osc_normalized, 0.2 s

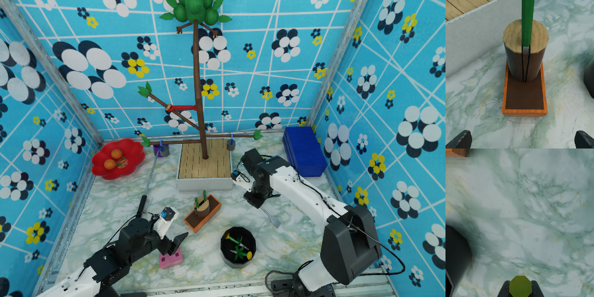R 278 -184 130, 12 4 -99, 71 -70 6, 15. L 208 102 115, 57 -61 -55, -73 -69 0, 84. Camera -65 -43 839, 65 -4 -76, -7 -100 -1

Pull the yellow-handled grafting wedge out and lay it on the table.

[0.027, -0.067, -0.121, -0.102, 0.110, -0.006, 1.00, 0.002, -0.003, 0.006, 0.000, 0.000, 0.000, -0.81]
